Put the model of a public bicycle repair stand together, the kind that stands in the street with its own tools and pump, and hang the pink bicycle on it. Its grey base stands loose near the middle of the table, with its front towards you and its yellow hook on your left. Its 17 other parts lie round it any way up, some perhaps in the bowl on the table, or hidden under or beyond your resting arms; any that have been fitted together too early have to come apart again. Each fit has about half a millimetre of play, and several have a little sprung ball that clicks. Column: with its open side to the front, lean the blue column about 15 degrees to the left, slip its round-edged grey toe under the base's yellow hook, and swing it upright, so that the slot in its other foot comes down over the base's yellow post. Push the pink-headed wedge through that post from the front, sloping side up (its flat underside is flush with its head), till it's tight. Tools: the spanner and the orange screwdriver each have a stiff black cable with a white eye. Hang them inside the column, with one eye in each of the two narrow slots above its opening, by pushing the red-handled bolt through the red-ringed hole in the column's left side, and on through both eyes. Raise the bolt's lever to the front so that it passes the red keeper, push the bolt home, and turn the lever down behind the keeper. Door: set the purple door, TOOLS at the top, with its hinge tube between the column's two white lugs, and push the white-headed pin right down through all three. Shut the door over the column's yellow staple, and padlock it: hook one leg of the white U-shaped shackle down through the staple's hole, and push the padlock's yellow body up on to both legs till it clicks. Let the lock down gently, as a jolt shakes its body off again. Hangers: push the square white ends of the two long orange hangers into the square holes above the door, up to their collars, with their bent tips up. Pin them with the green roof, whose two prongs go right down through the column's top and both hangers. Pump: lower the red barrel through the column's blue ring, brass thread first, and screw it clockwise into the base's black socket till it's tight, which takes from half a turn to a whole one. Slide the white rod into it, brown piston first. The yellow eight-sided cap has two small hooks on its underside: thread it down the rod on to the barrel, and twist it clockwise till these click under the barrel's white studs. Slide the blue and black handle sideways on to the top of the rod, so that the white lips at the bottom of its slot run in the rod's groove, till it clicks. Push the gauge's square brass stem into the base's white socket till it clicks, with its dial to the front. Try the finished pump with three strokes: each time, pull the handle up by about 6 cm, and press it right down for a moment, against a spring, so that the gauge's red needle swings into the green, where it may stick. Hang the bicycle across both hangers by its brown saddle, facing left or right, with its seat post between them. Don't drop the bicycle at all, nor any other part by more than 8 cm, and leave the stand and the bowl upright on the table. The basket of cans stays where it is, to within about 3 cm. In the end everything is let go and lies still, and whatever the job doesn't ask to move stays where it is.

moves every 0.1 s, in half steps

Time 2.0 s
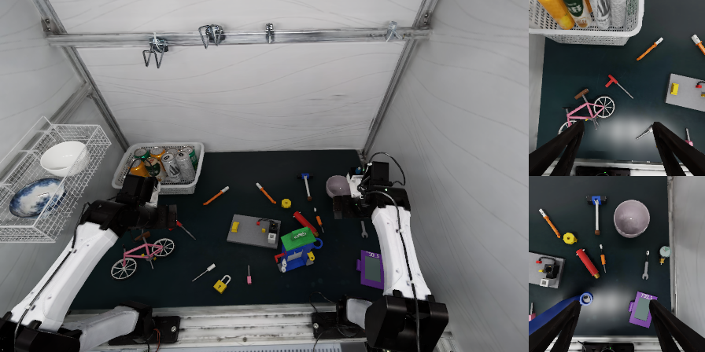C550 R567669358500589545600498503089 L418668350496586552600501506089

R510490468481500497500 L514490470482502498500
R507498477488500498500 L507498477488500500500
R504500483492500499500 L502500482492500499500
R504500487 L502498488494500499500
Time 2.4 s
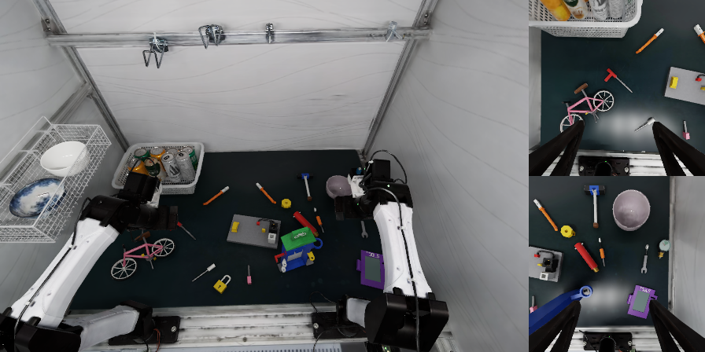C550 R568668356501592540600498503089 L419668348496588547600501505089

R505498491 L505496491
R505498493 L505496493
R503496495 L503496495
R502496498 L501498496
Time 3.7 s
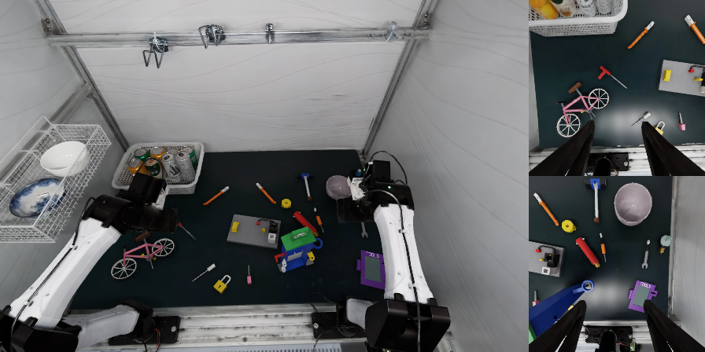C550 R566666352500592539600498505074 L425667345502589546600500495060

R433434424519496503500 L609502459510562497500
R429424421523496503500 L624506451510572497500
R434426428523496503500 L634510449510578497500
R439430436523498505500 L636510449510580497500
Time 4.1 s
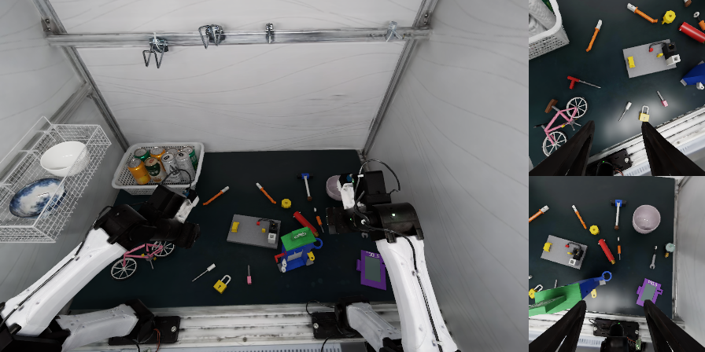C550 R553653340495585552599498514074 L446667337522587544591499458060

R449448449521500505500 L636510449510580497500
R454462458519502505500 L638512449508580497500
R459474467517506506500 L636516449508578497500
R463478477519508507500 L634512447508578497500
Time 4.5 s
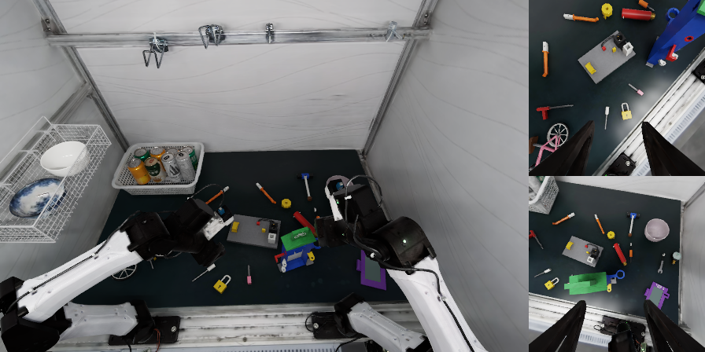C550 R542646332488580559597498523074 L467670326538587532565499424060

R459486483522506511500 L621502455509568495500
R454494490522504513500 L610496463509560493500
R444514491520500511500 L582494477507544493500
R435526495518496512500 L559494486505532493500
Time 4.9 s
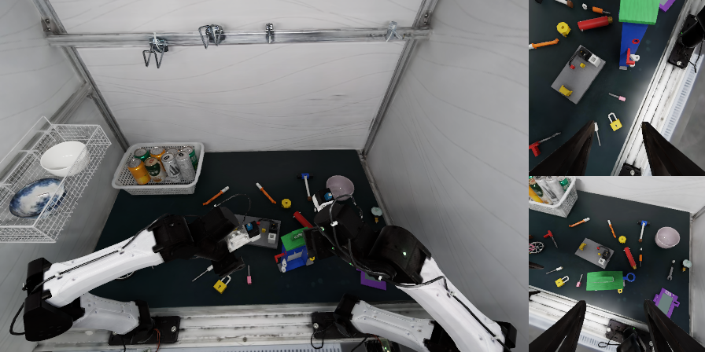C550 R534646328481575563596499529074 L481671320545587521543500410060

R442538502515496508500 L533494493505518493500
R454540506513498506500 L522494497503512494500
R474532516511504507500 L514494500503508495500
R482524519509506507500 L512494502503506495500
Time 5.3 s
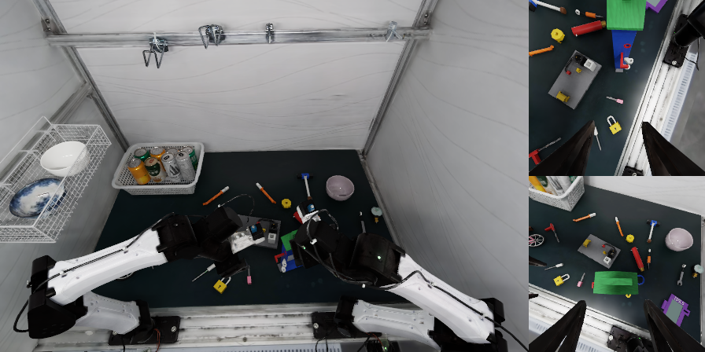C550 R526655327479574564594496535074 L484671319547586519537500407060

R491514519507506507500 L512494502503506495500
R494508517507506505500 L512496502503506495500
R498502512507504505500 L510498501501504496500
R497502508505502503500 L506498501
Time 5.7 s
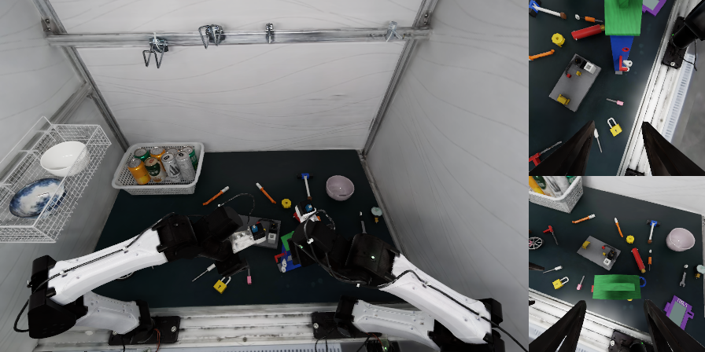C550 R525657329479573565594497533074 L485670319549585519536501407060

R499502506505502503500
R499502506
R497502505
R499502504
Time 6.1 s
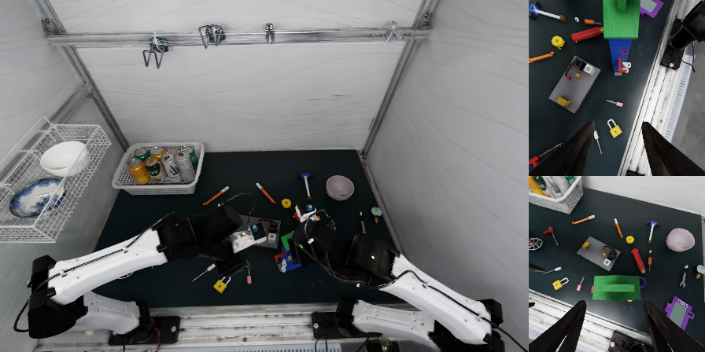C550 R525657329479573565594497533074 L486670319549585519535501406060

R499502504
hold
hold
hold
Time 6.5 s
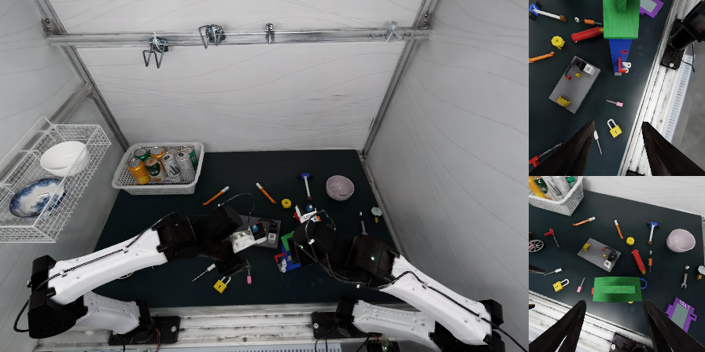C550 R525657330478572566594498533074 L486670319549585519535501406060

hold
hold
hold
R489502510503498504500
R477504521503494508500
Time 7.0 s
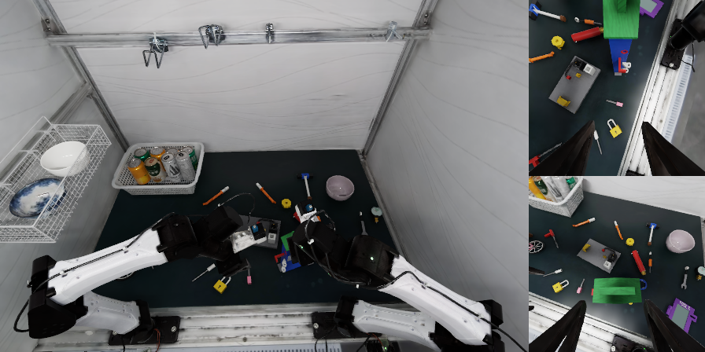C550 R525657331479571567595498532074 L486670319549585519535501406060

R480518531503496504500
R484530532498498502500
R485530524496496501500
R486526518496496501500
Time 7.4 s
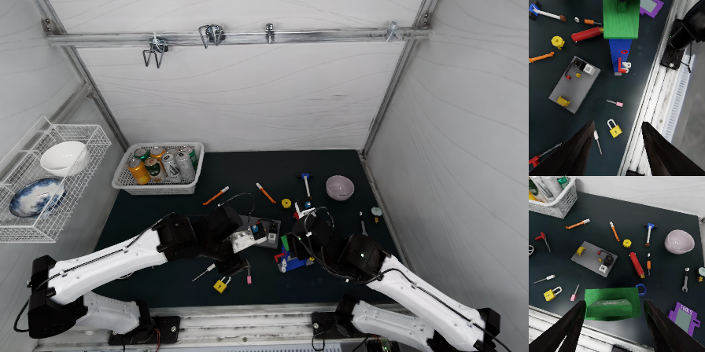C550 R525662336481571568596497529074 L486670319549585519535501406060

R485514510496494503500
R486510504496494503500
R488506500496494503500
R488504498496494503500
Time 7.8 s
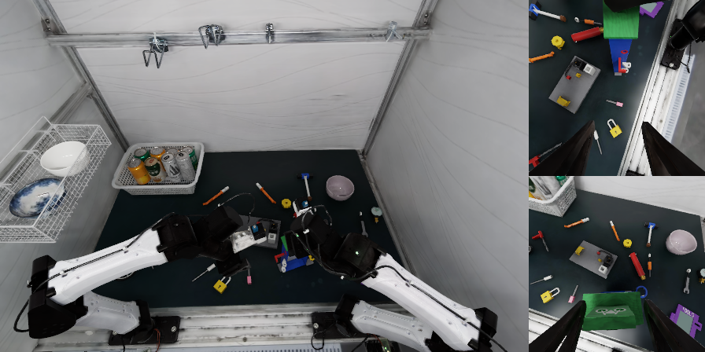C550 R525663337482571568595496530074 L486670319549585519535501406060

R490504497
R490504497
R492504497
R492504497
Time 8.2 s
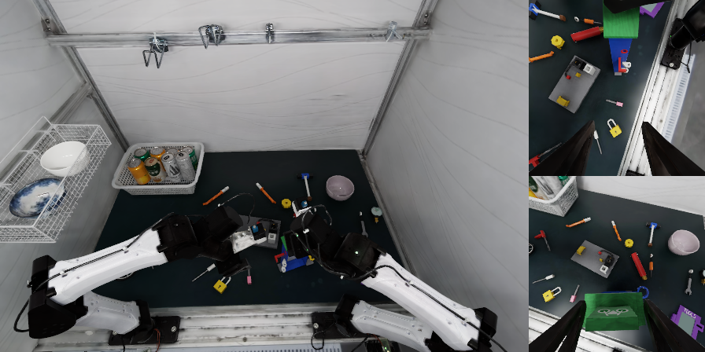C550 R524663337480571567595497531074 L485670319549585519535501406060

R496502499498498500495
R498502498500500500495
R498500498500500500491
R500500500500500500491
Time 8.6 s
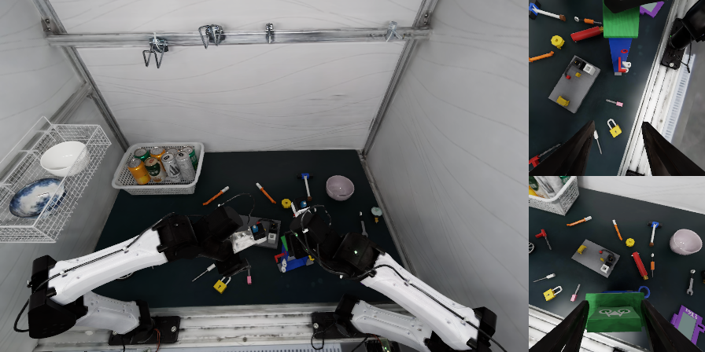C550 R523664337480572566595498532065 L485670319549585519535500406060

R500498500500500500491
R500500500500500500491
R500498500500500500491
R500498500500500500491
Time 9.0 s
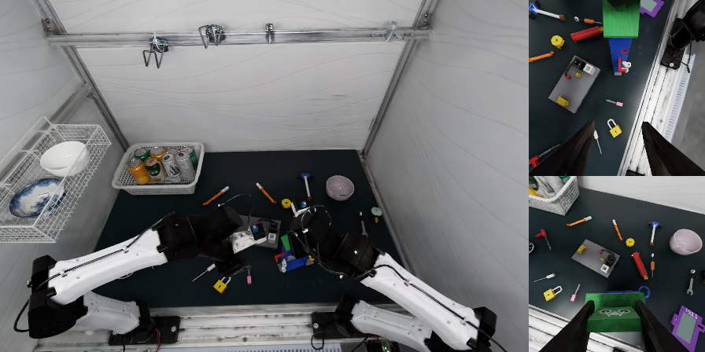C550 R523664337480572566595498532051 L485670319549585519535500406060

R500498500500500500491
R500498500500500500491
R500498500500500500491
R500498500500500500495
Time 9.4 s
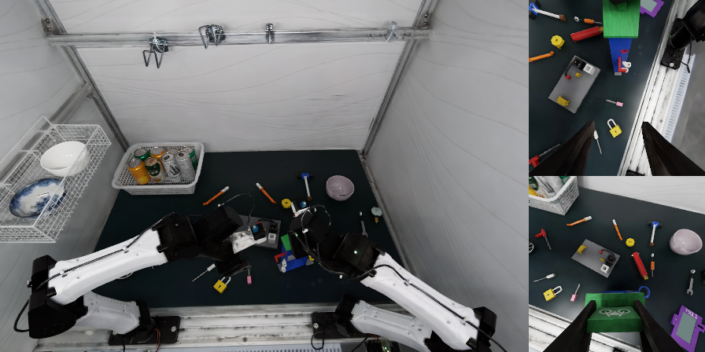C550 R523664337480572566595498532048 L485670319549585519535500406060

R500498500500500500495
R500498500500500500495
R500498500500500500506
hold
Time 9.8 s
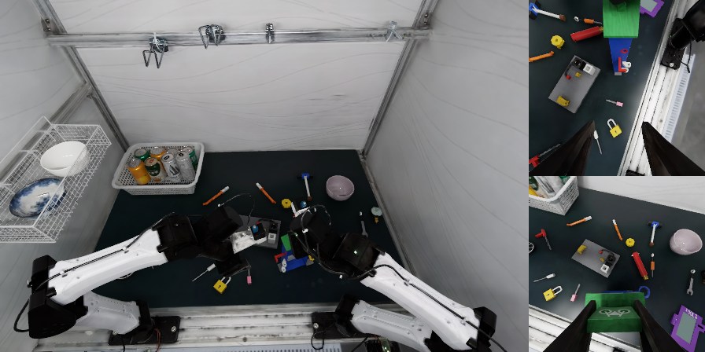C550 R523664337480572566595498532048 L485670319549585519535500406060

hold
R501496496
R503496494498500498500
R505488495
R505478495
R505468495
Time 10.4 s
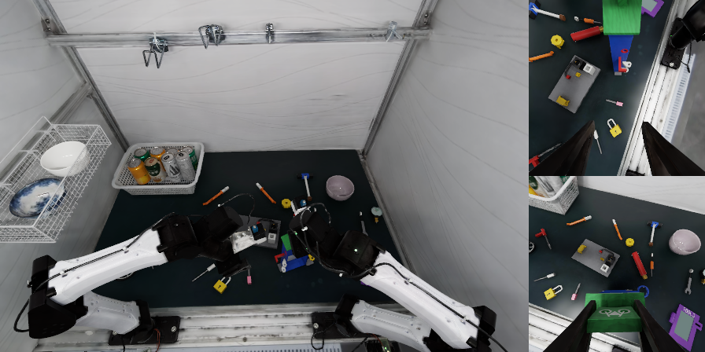C550 R523662337480573566595497532048 L485670319549585519535500406060

R507466495
R505462495
R504460497
R502464500500500500500
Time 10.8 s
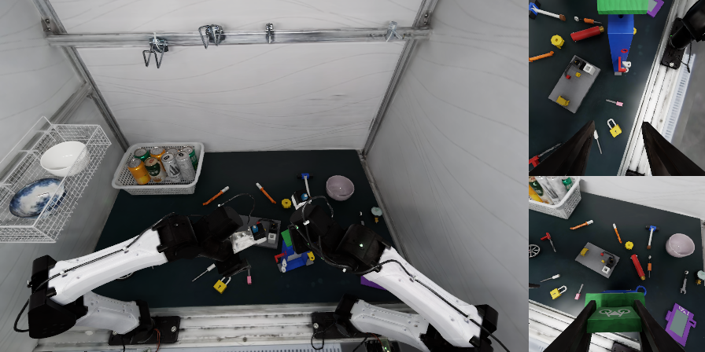C550 R523655337480572566595497532048 L485670319549585519535500406060

R500470500502500502500
R504484497
R502492498
R502496498
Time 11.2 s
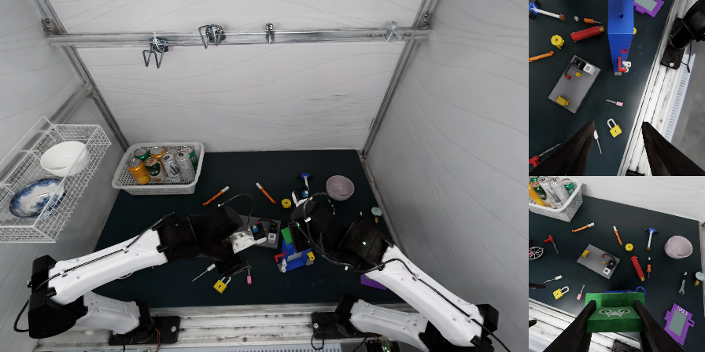C550 R523653337479572566595498532048 L485670319549585519535500406060

R502496498
R502494498
R502494500
R502494500
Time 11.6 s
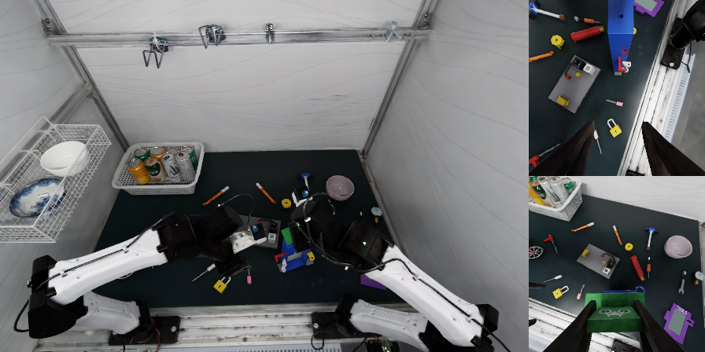C550 R523653337480572566595498532048 L485670319549585519535500406060

R500496500
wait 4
R509498509499500494500
R516498516498498488500
R533496536493498477500
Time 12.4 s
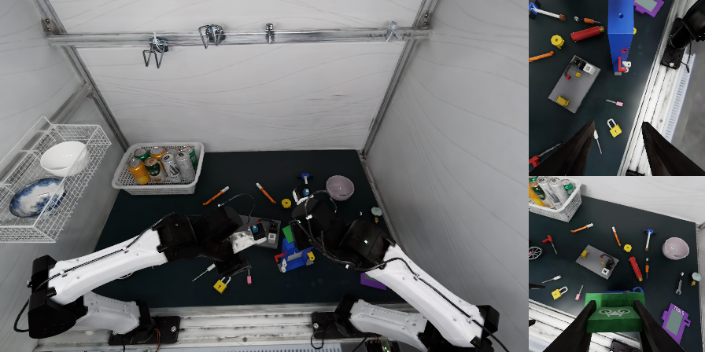C550 R525651338482572567595495531048 L485670319549585519535500406060

R549502550487500467500
R565504562474496461500
R573512563464490457500
R579522562452480458500 L500500502
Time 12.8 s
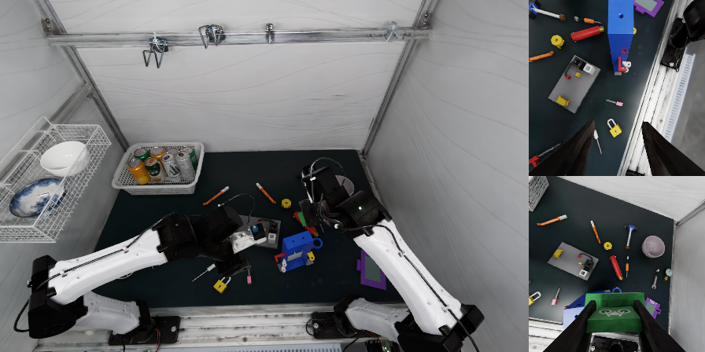C550 R535649349498579562595483525048 L485670319549585519535500406060

R580534556444470463500 L500500502502498500500
R583560543442460472500 L513498506
R583578533440456478500 L528496512
R577604518444452486500 L560492524
